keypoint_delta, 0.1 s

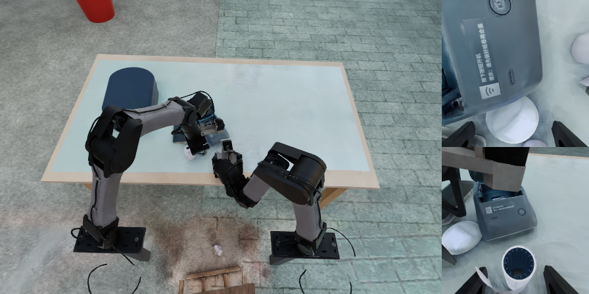R 32 813 445, -15 39 91, 98 -2 17, 61. L -62 819 490, 21 98 7, 35 -1 -94, 81. Camera 843, 2 86 51, 100 -2 0

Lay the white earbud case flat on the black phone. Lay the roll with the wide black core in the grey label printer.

R499500501505499501497499499 L501509499500500508499499498
